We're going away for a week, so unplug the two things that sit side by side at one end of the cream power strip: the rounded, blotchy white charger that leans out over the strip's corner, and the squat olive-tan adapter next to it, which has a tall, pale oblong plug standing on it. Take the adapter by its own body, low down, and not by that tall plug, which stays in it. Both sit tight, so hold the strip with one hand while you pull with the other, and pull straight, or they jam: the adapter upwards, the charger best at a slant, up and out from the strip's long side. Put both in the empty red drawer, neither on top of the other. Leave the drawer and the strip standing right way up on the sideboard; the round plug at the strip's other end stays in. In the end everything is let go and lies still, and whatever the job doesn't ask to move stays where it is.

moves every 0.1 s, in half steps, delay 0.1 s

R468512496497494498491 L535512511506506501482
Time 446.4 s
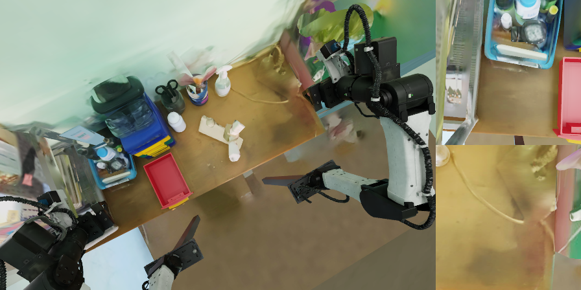C581 R574657315478588542588500547094 L417660230478589540588500548094

R436524492496488495491 L570522523510514503482
R404538488492482493495 L605528533517520507490
R393546491491484491500 L616516539528518511500
R394546498492488489500 L613514544532514513500
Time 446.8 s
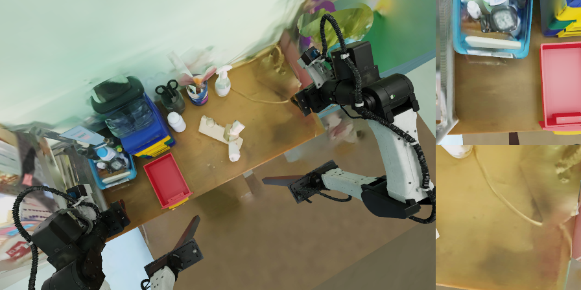C581 R562661311475590535582501557086 L431667233485589542593499537077

R393546500494488490500 L608514549533510511500
R394544501496490491500 L602518555534508510500
R393538500498488492500 L600520555535504508500
R391534499498488495500 L598520554537500507500
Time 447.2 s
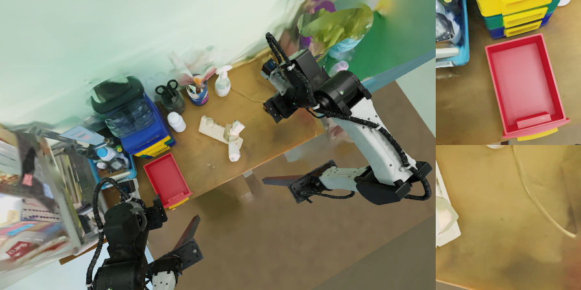C581 R544670309477594525574500567086 L453675238489585552598500520077

R387526501500486496500 L600518555541498504500
R385526500500486496500 L599520553544496504500
R384530499498486495500 L599522553545496502500
R388538495497486494500 L599524553544494499500
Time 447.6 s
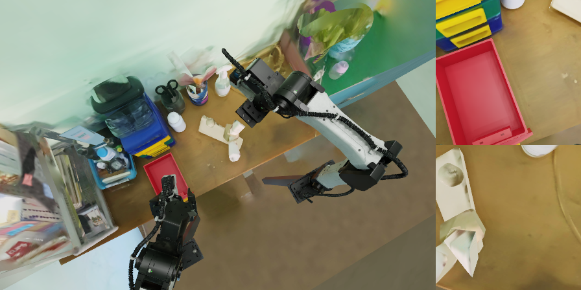C581 R526678307479596518566500575086 L473684242492579561600503509077

R392546493496484495500 L601528554545492498500
R403552489494484494500 L602536552543490497500
R407556487493484496500 L604538548545490493500
R423562487492486498500 L601536545544490490500
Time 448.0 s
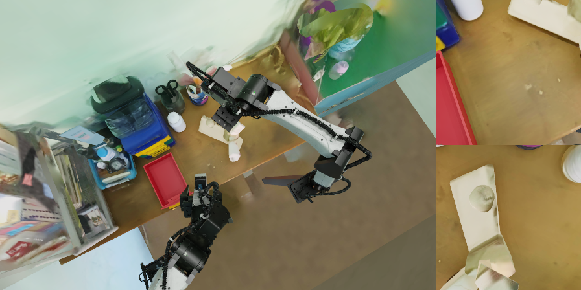C581 R509687305482598513558500581086 L491696246494571571600506503077

R437568486491488500500 L600534542544490488500
R456568485491490500500 L594526541542490487500
R466570483490492501500 L589522538539490487500
R477574480488492500500 L577514534537492486500
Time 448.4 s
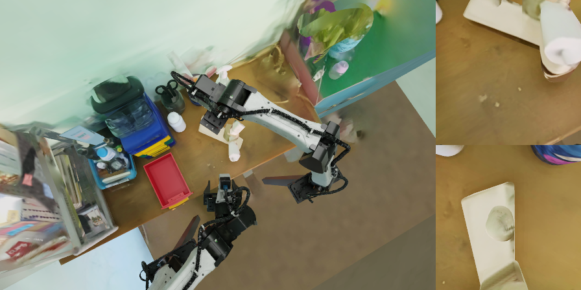C581 R501697304483598510555501584086 L507707250495561579600507501077

R478574481487492499500 L569512529535492487500
R477562483489492499500 L555504524530492487500
R477554483491492500500 L548502520526492490500
R485538482493492501500 L530490517521492491500
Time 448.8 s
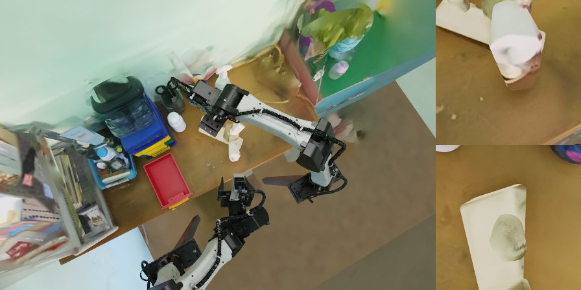C581 R499706304484599506554504584086 L518714252496553584600506501077

R489528483494494499500 L517480514517492491500
R493520484494494499500 L511472513515492490500
R494516485494494499500 L508474511514494492500
R495516484494494499500 L508476511511494492500
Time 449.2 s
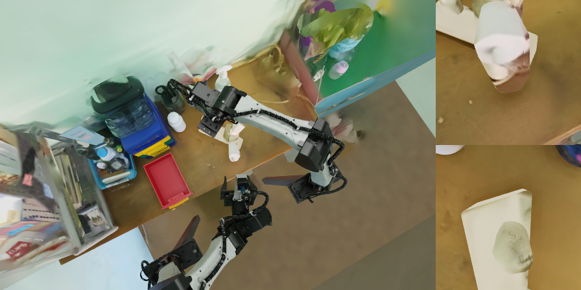C581 R498708303483598505553505584086 L520715253496550586600505502077

R497516485495494497500 L507480508510494494500
R497518485493494496500 L505482507509494496500
R498516483493494496500 L505482507509494496500
R497516485493494496500 L505482507509494496500
R497516485495494497500 L505482507509494496500
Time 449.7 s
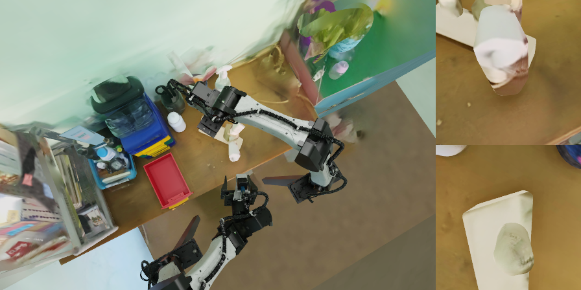C581 R498708303482598505553505584086 L520715253496549587600504502077

R497516485495494497500 L506484506507496495500
R497516485493494496500 L506486506506498497500
R500516484493494496500 L507490504
R500516484493494496500 L505494503
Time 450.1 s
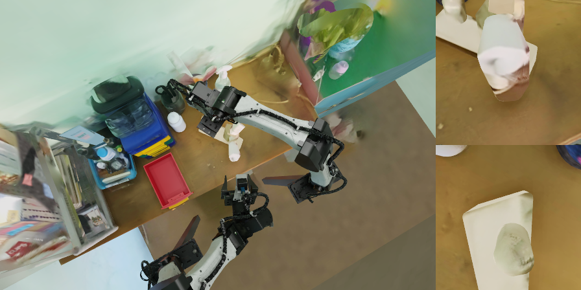C581 R498708303482598505553505584086 L520713254495547588600502504077

R500516484495494497500 L505496503
R499516486495494497500 L505496503
R499516486495494497500 L503496502
R499514486495494497500 L503496502
